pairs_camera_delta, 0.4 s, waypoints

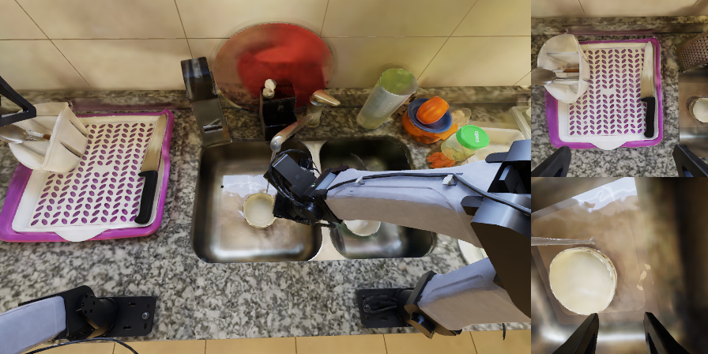R 60 82 612, -14 20 97, 96 26 9, 42. L -376 -91 319, -1 -5 100, 100 -1 1, 92. Camera 710, 1 -42 -91

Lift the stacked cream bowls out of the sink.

R: position x=-23 y=+20 z=+61 rotation rx=+1.2 ry=+1.9 rz=+1.1 grip=-1
